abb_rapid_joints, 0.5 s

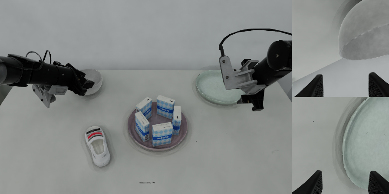R joints 3 111 -80 2 38 -91, 469 -258 93, 43 3 -90, 90 5 43, 46. L joints 2 119 -80 -70 30 -71, 528 215 99, 61 -46 -64, 70 69 16, 45. Camera 15 26 527, 71 0 -70, 0 -100 0
T_ROB_R: MoveAbsJ [2.5,111.4,-80.1,1.9,37.7,-91.4], vmax, fine, tool0;
T_ROB_R: g_MoveTo 46.1;
T_ROB_L: MoveAbsJ [1.9,119.3,-80.1,-70.1,30.2,-71.2], vmax, fine, tool0;
T_ROB_L: g_MoveTo 44.6;

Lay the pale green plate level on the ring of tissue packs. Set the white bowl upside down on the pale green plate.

T_ROB_R: g_MoveTo 45.7;
T_ROB_L: MoveAbsJ [2.0,118.3,-80.3,-73.8,30.7,-71.1], vmax, fine, tool0;
T_ROB_L: g_MoveTo 43.3;
